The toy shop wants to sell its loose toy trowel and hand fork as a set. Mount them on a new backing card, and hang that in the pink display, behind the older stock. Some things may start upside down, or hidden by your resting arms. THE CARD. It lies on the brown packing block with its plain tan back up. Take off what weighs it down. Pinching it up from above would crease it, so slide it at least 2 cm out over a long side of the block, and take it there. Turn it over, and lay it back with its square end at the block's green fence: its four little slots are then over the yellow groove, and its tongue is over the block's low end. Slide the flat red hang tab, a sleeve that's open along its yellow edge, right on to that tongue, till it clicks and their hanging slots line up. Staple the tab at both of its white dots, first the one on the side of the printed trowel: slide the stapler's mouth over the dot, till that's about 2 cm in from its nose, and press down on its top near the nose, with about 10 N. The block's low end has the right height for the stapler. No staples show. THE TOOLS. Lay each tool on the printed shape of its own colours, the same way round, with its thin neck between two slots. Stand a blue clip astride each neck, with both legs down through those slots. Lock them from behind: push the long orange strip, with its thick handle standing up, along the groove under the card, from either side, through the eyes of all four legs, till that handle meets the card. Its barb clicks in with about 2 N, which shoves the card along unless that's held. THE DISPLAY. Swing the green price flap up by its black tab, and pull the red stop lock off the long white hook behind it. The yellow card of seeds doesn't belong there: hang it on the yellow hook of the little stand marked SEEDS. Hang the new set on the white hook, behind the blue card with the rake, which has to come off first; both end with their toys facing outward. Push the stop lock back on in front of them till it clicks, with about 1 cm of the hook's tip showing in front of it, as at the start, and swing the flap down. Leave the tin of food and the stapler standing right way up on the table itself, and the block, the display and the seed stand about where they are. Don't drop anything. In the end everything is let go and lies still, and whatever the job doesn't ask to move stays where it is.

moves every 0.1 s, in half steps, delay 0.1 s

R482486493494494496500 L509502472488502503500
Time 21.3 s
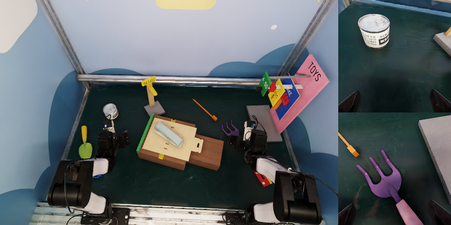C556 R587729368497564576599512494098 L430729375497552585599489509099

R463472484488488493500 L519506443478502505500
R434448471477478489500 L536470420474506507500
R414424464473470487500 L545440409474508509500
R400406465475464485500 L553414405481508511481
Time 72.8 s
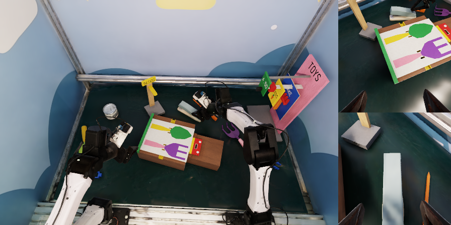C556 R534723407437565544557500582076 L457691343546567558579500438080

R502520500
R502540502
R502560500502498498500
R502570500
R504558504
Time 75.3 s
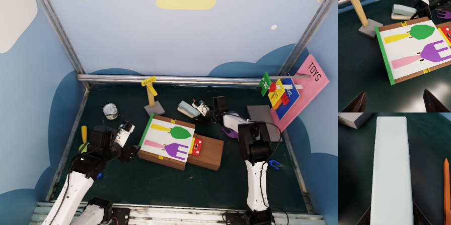C556 R534740407437565543557501582044 L461693343542570558584494446071

R500500500500500500488 L626486541455410450460
R500500500500500500488 L638488537451408452468
R498444504504500502490 L640488533450410457478
R498388508508500502490 L640496527448412461494
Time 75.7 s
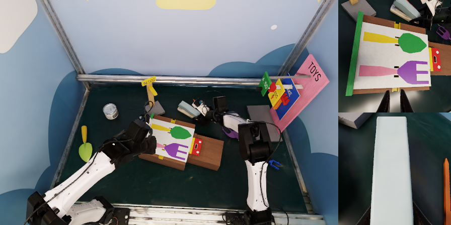C556 R534740407437565543557501582044 L485695347537578551593468481013

R518368459500490500490 L629504521444412467500
R535352410494482496490 L625512515442412471500
R552326377500476498490 L633512513443420473500
R557314363506470504490 L641512509443428473500
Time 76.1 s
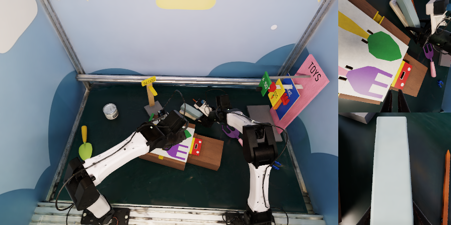C556 R539734399439571536555505583044 L512694352534584543584452526010

R556326355508466508490 L627518511453444478500
R554346347508462508490 L609530510463460482500
R558384337510460505490 L552550501474474493500
R561414331512458505490 L514562493482484501500
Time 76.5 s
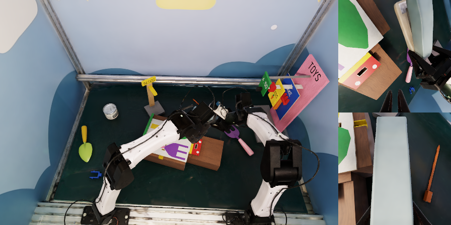C556 R553713379438573530546503589044 L535696358537586536566448554010

R565450334512460505490 L493546488488492505500
R566474344512462505490 L493530490492496504500
R551494369509474510490 L500512492
R536504390503484512490 L500510492
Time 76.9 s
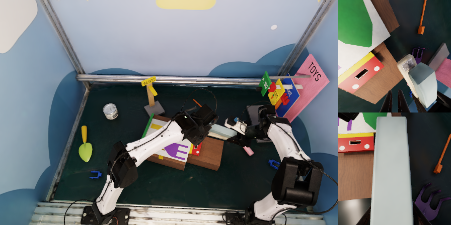C556 R569711357438575524535499594044 L535701358535588533564452560010

R504518430503488512490 L499510490
R484532465503490512490 L500510492
R465522488505492512490 L498510492
R458512502507494514490 L498510494
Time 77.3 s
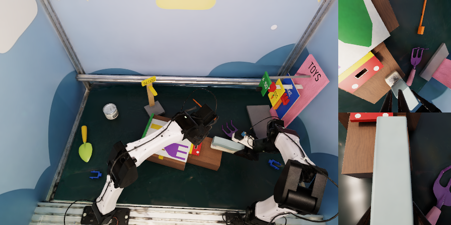C556 R574719346437575520532501595044 L536701358535588533563452561010

R454508502503496510490 L498510494
R454508500499498510490 L498510494
R464504498494500508490 L498510494
R476500493492500506490 L496508494
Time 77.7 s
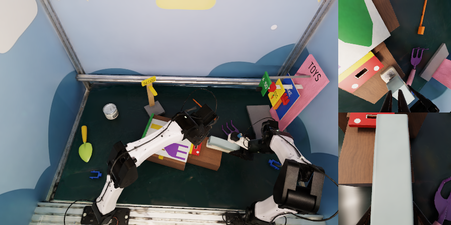C556 R569721348434572522529497596044 L536702358535588533563452561010

R483498491492502506490 L496508496
R487496489492502504490 L496506498
R487496489492502504490
R487496487492500504490
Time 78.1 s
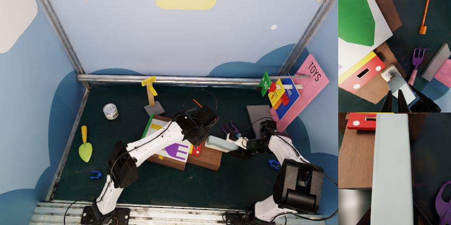C556 R568721349433571523529497596044 L535702357535588532564453561010

R489496489492500504490
R491496488494500502490
R493496490
R493496490
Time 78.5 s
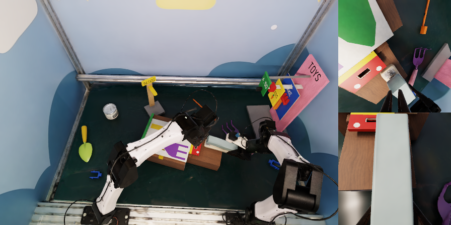C556 R567721348433571522530499595044 L535703357534588532564453561010

R496496492
R498496494
R500496496
R500496496
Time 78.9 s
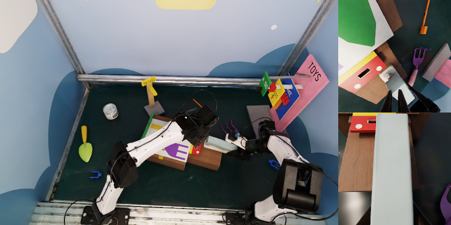C556 R566721348433571520530501595044 L535703357534588532564453561010

R500496498
R500496500
R500496504
R500496504
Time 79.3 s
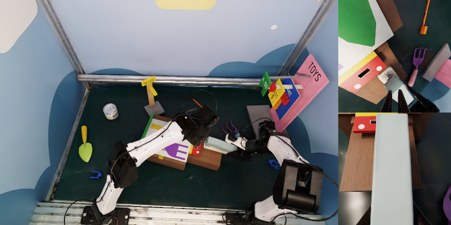C556 R566721347432571520530502595044 L535703357534588532564453561010

R502496506
R502496506
R500496506
R502496506
R502496506
R502496506
R500496504
R496494506504500500490
R492490508506500500490
R488486509508500500490
R490490509506500502490
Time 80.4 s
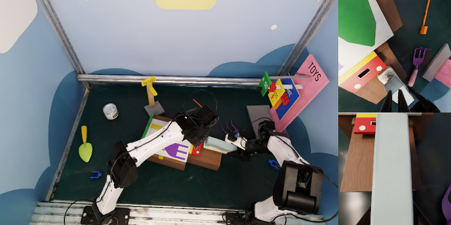C556 R566720347433571520529500596044 L535703357534588532564453561010

R488494509
R486500509
R484502509
R484502509
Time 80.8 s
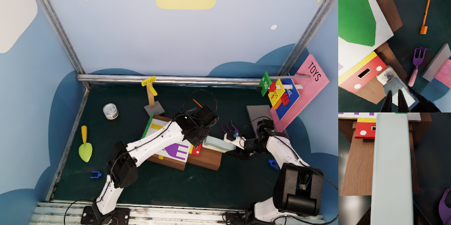C556 R564719348433571521528498596044 L535703357534588532564453561010

R484504509
R484504509500504504490
R478504507500502506490
R474504509500502508490
